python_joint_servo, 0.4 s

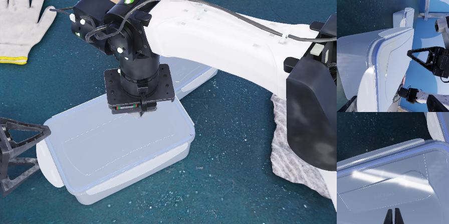R joints 60 122 106 -70 -1 44, 240 53 100, 3 7 -100, 19 -98 -6, 0. L joints 24 41 17 -48 66 -13, 159 207 113, 47 -79 -40, 22 -33 92, 78. Camera -129 -3 731, 50 1 -86, 2 -100 0
right.servo_j([1.044, 2.123, 1.853, -1.216, -0.022, 0.764])
right.gripper.move(0.000)
left.servo_j([0.423, 0.708, 0.292, -0.837, 1.154, -0.226])
left.gripper.move(0.078)

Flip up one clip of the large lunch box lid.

right.servo_j([1.046, 2.164, 1.814, -1.225, -0.017, 0.761])
left.servo_j([0.656, 0.976, 0.464, -1.335, 1.170, 0.444])
